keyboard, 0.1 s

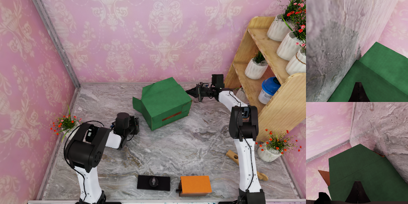R 199 804 718, -90 31 29, 16 88 -46, 0. L -91 850 558, 35 48 80, -17 -81 56, 0. Camera 891, 0 78 62, 100 0 0

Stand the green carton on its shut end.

-
